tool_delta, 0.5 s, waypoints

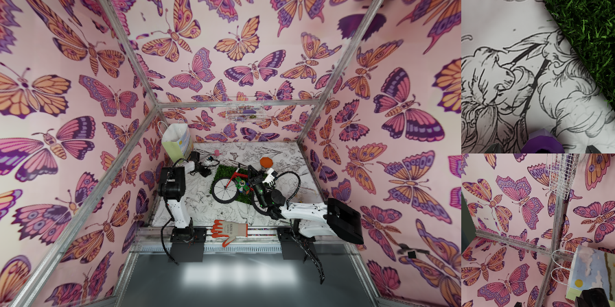R 90 566 371, -35 -29 89, 4 94 32, 33. L -191 857 536, 36 87 34, 70 -1 -72, 56. Camera 883, -1 77 64, 100 2 0

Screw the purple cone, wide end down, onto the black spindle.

R499502500500500499501 L501500502500501500495
